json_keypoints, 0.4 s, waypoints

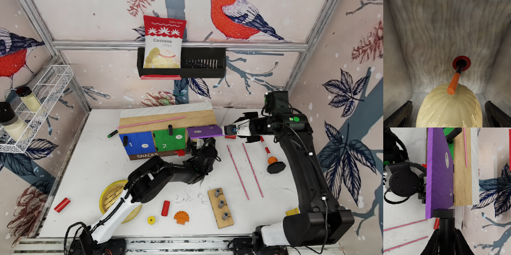R 341 -200 318, 48 57 -67, 77 10 63, 17. L 468 -86 98, 99 14 -8, 14 -99 1, 87. Camera -116 -31 883, 63 -2 -77, -1 -100 2
{"right": {"points": [283.9, -267.9, 398.1, 327.3, -201.4, 306.2, 355.5, -197.8, 329.6]}, "left": {"points": [349.5, -102.9, 107.6, 475.4, -139.2, 98.5, 460.4, -33.4, 97.0]}}

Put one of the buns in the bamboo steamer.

{"right": {"points": [284.1, -267.9, 398.3, 333.9, -200.6, 311.7, 349.2, -198.6, 324.4]}, "left": {"points": [349.7, -102.3, 106.6, 474.9, -137.3, 96.0, 461.4, -35.8, 95.9]}}
